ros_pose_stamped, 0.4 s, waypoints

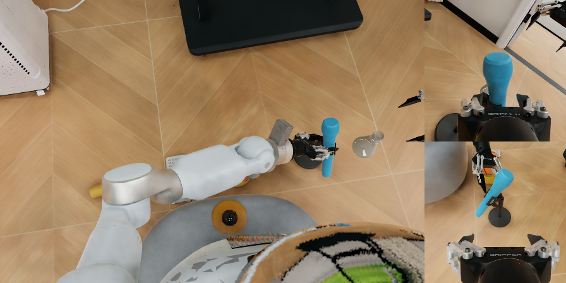R 383 -524 308, 5 57 -82, 100 -8 0, 101. L 381 -338 217, 16 -86 -48, -79 -41 46, 65. Camera 75 57 1244, 33 -4 -94, -12 -99 0
right_pose: {position: {x: 0.3828, y: -0.5242, z: 0.3084}, orientation: {x: -0.699, y: -0.648, z: -0.223, w: 0.204}}
right_gripper: {position: 0.1009}
left_pose: {position: {x: 0.3811, y: -0.3383, z: 0.2172}, orientation: {x: 0.789, y: -0.344, z: 0.288, w: 0.420}}
left_gripper: {position: 0.0653}

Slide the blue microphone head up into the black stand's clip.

right_pose: {position: {x: 0.3828, y: -0.5242, z: 0.3083}, orientation: {x: -0.699, y: -0.648, z: -0.222, w: 0.205}}
right_gripper: {position: 0.1013}
left_pose: {position: {x: 0.3831, y: -0.3378, z: 0.2200}, orientation: {x: 0.788, y: -0.343, z: 0.289, w: 0.422}}
left_gripper: {position: 0.0660}
